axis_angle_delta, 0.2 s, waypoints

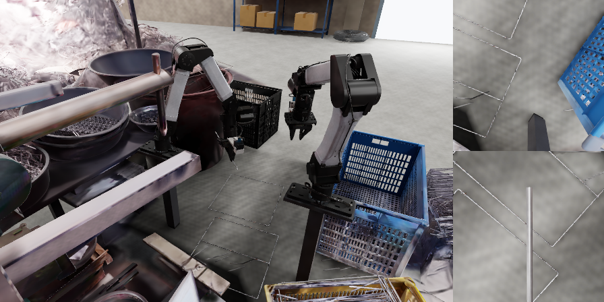R -166 -86 352, 23 21 -95, 73 -68 3, 3. L -197 164 507, -16 -10 -98, -50 87 -1, 31. Camera 744 374 1013, -75 -40 -52, -47 88 0

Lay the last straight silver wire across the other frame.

right position: -3.9 1.9 -2.2; rotation: 0.18 -0.01 0.98 10.7; gripper: 0.0
left position: 0.0 0.0 0.0; rotation: 0.77 -0.58 0.28 0.1; gripper: 3.1
